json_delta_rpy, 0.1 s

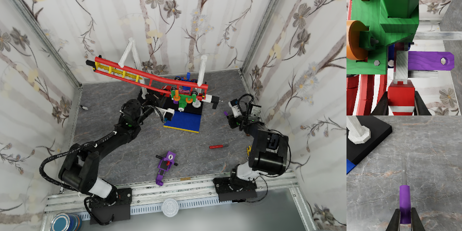R 351 -358 65, 69 24 -69, 33 -95 0, 15. L 383 -5 291, 65 -76 1, 2 1 -100, 32. Camera -129 -4 961, 50 -3 -86, -10 -99 -2

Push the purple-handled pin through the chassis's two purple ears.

{"right": {"grip": 0.01}, "left": {"grip": 0.17}}
